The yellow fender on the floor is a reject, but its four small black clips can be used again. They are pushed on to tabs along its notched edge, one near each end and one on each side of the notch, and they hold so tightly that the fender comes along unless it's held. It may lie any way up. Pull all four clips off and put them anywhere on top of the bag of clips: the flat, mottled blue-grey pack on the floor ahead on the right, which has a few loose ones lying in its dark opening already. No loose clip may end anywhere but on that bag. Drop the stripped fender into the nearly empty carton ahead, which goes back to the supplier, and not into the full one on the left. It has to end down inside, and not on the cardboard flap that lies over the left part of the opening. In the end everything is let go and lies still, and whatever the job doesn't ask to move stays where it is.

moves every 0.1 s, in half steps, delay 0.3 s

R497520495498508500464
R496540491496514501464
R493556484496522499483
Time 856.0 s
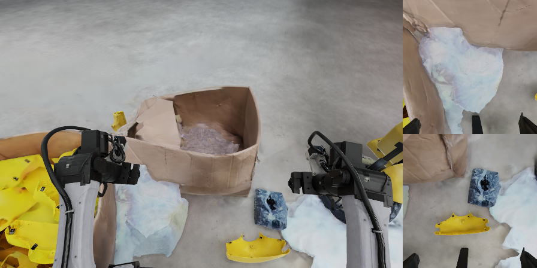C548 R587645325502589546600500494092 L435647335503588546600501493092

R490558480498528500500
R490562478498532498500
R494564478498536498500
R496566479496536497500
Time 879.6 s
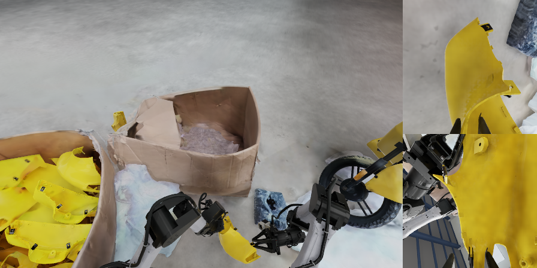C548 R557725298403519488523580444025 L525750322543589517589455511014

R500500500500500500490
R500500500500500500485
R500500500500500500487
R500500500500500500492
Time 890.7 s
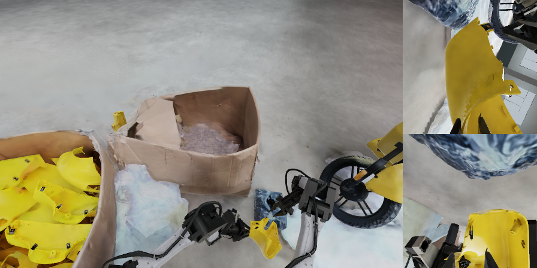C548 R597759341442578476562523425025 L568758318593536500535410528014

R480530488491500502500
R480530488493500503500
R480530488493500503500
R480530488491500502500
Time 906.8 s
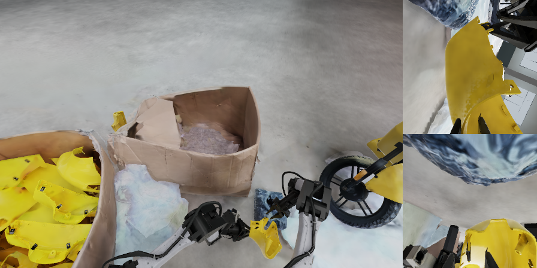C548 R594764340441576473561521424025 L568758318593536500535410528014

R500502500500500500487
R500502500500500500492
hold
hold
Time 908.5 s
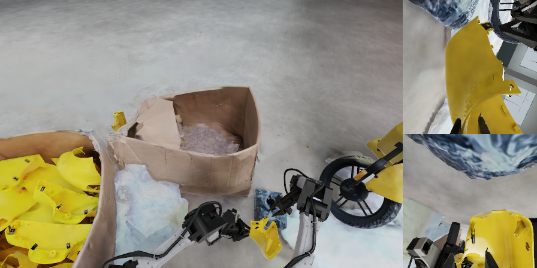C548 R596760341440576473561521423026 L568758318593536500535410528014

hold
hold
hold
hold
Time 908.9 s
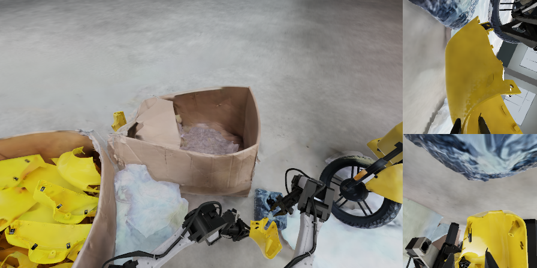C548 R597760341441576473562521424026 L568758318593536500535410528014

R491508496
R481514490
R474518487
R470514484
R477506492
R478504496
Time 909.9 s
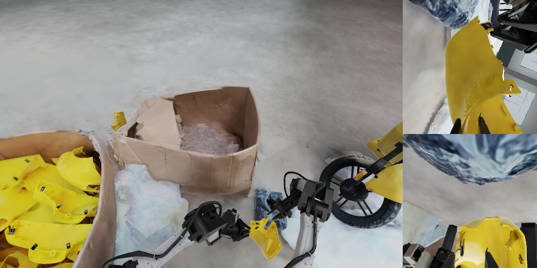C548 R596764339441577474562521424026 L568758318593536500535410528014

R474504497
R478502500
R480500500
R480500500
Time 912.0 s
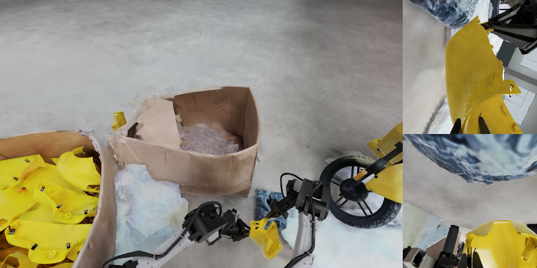C548 R592766338441576474561521424004 L568758318593536500535410528014

R511494506
R520486512
R528480515
R536484525503500493497 L498504500
R543486531507502485497 L498506498
R553506534507502473497
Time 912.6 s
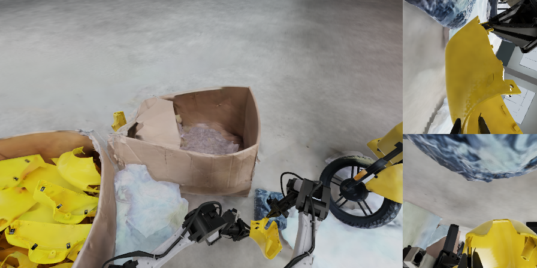C548 R593763339441576472562520424004 L569757318594535501534409526014

R562520540509502461497
R568532548512504456497
R567536543510504455497
R548524525504504466497
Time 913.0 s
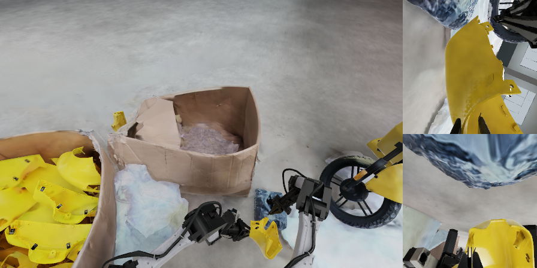C548 R598764344449583477563518425004 L568758318593536500535410527014

R539526520504504470497
R533530518503502472497
R528532513502502476497
R520530502499500482497
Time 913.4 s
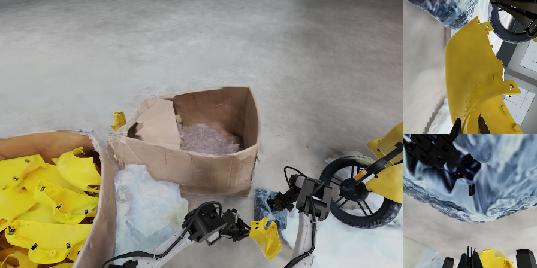C548 R606769350465592484564511424004 L568758318593536500535410528014

R513532494497500483497
R508534489494500487497
R504534489494500487497
R504536489496500489497
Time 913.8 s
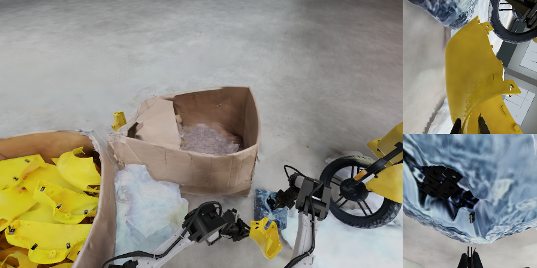C548 R611772355475596490564509424004 L568758318593536500535410528014

R503538484494500489497
R501538484494500491497
R499538482494500491497
R496536477493500495497
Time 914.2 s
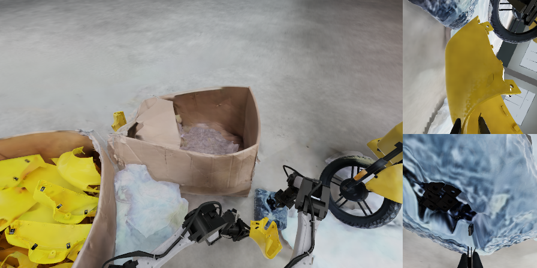C548 R612774357481598492564507424004 L568758318593536500535410528014

R493532474490500498497
R494528477490500498497
R494528478492500499497
R494528478492500499497
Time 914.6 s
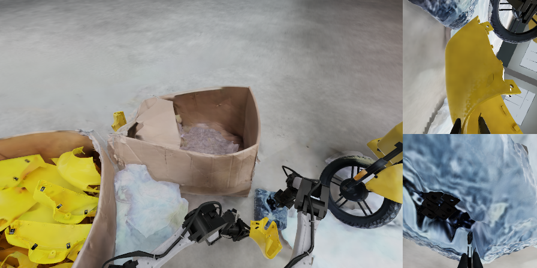C548 R613775357484598493564505424004 L568758318593536500535410528014

R494526478492500500497
R494524480492500500497
R495518485
R497508495
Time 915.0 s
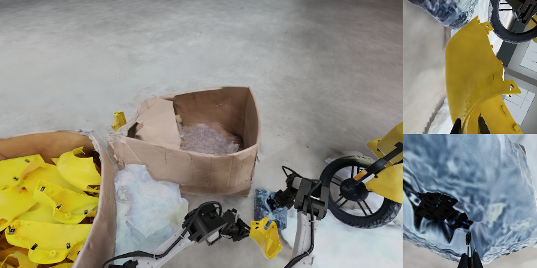C548 R613776356485599492564504423004 L568758318593536500535410528014

hold
hold
R502498502
R501498504
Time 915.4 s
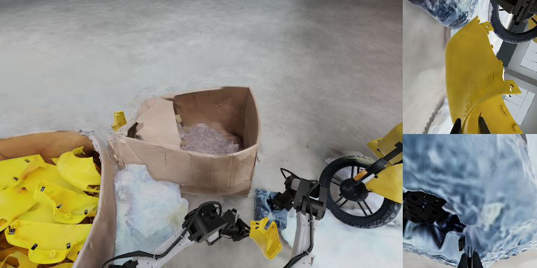C548 R612779354485598489564502423004 L568758318593536500535410528014

R502498502
R501498504
R501498504
R501498504
R501498504
R501498504
R501492504502500500523
R502486502502500500523
R495468495500502510516 L501498496497508495490
R488450490498506520500 L503496493492514490490
R477432479496510532500 L507502487486520489490
R471416480501514539500 L509510483480524488490
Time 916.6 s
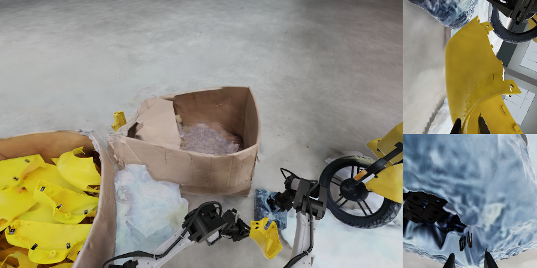C548 R612778353484598488564501423026 L568758318593536500535410528014

R488422498509512530500 L503518486481520492490
R483420493509512530500 L496526487479520494490
R468420478505512536500 L498530487478522496490
R472434478505508529500 L496526491482518497490
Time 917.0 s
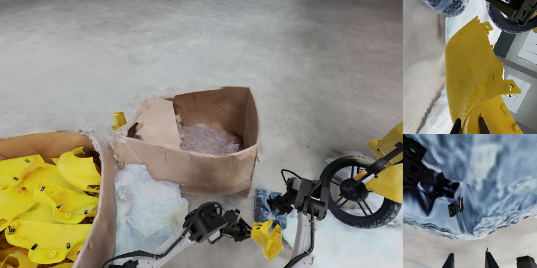C548 R606772347467593481559505420026 L571757315594531490533410530014

R472434478506510532500 L494528491480518498490
R466428473504510535500 L496530489478520498490
R460420464503514539500 L496534489476520499490
R460420466505514540500 L492536486476522499490
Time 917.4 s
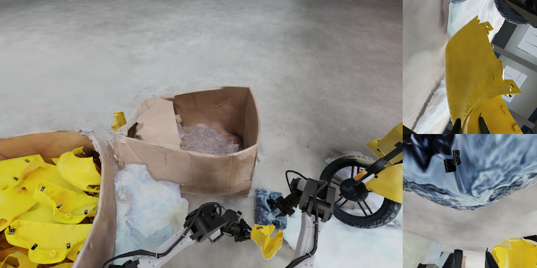C548 R601766342453586480554510417026 L572760313594528480534412534014

R458420466505514540500 L492534486476522499490
R457422468507516540500 L492532486476522499490
R456424465506516542500 L492530488478520498490
R455424467504516542500 L490526490480518498490
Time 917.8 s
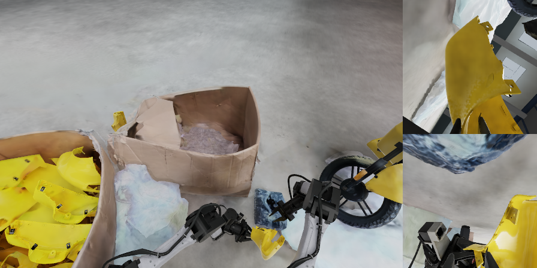C548 R594758332436573478546514413026 L573764312592525470536416540014

R470440484509514528500 L487524492484512501490
R473448491512514525500 L485518495489510502490
R475448491510514524500 L486514499492506500490
R474448489507514526500 L487512502494506499490
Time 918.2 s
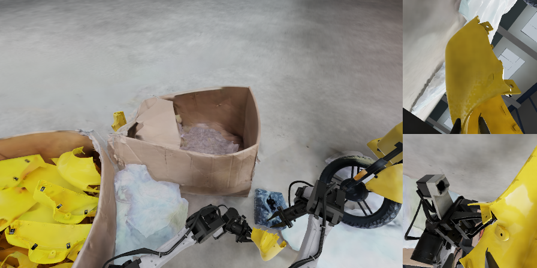C548 R586751324421558479537517409026 L574766310590522461539419544014

R481454492508512520500 L489512504496504499490
R482462497509512518500 L487514504
R484468499509510516500 L487514502
R486472501507510516500 L492508500
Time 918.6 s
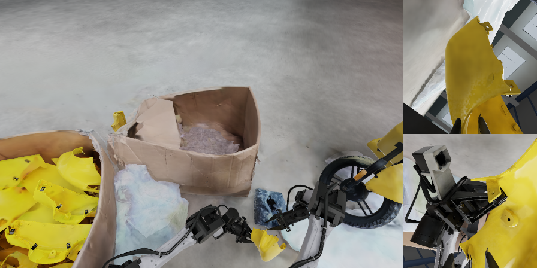C548 R581747321414548481532519407026 L574766310589521459540420545014

R484474499507510516500
R482478497505510515500
R481482492503510515500
R479484492501510514500
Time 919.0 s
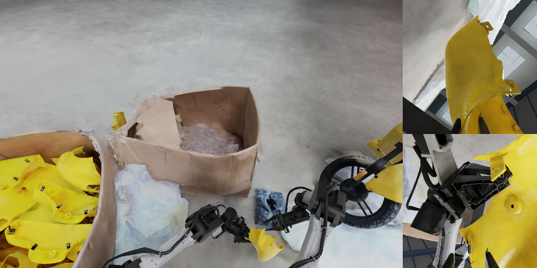C548 R579745320411543484528522407026 L572768310588521458540421546014

R485486493502508513500
R489488496502506511500
R491490494502506509500
R493492495502506509500
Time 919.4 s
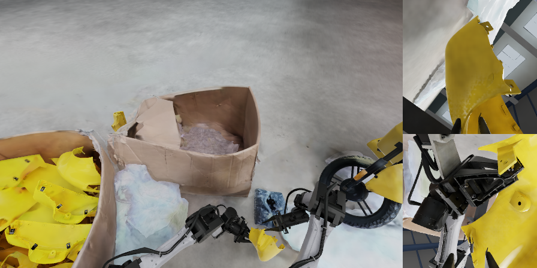C548 R577744320409540486525523406026 L572768310588521458540421546014

R493492495500506508500
R493492495500506508500
R495494495501504506500
R498496498
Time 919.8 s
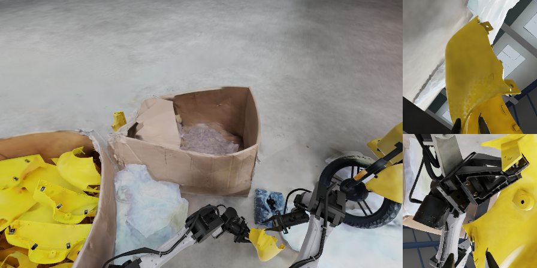C548 R577743320409538486524524406026 L572768310588521458540421546014

hold
hold
hold
hold
